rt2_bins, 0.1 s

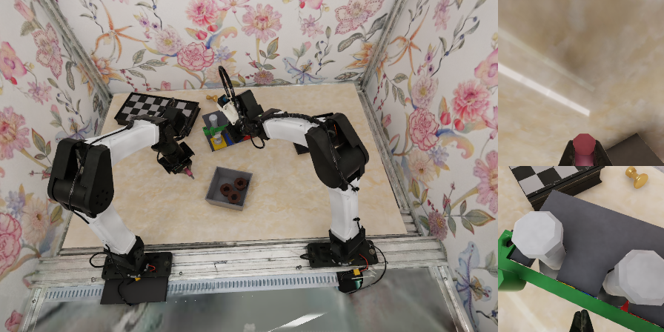R 426 14 115, 53 47 -71, 66 -75 0, 0. L 298 172 64, 5 -14 -99, 60 -79 14, 15. Camera -183 -39 834, 53 0 -85, -5 -100 -3

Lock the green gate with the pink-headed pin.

0 128 128 128 128 128 128 255 130 126 130 125 123 125 255
